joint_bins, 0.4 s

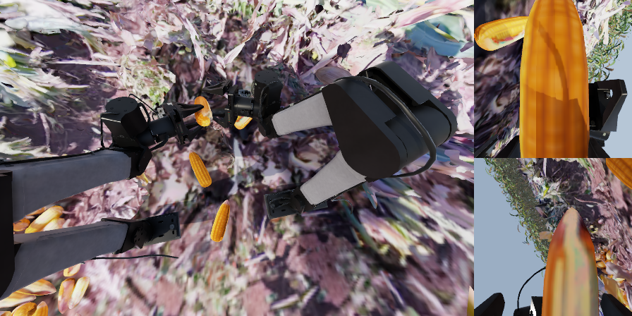R joints 16 104 35 51 -50 102, 347 -10 289, 38 91 -19, -48 2 -88, 80. L joints -19 91 26 48 48 -104, 301 21 299, 37 -90 -23, 50 -2 87, 50. Camera 48 -14 715, 24 -11 -96, -18 -98 7

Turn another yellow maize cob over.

100 93 109 109 121 125 224 103 110 137 68 113 194 98
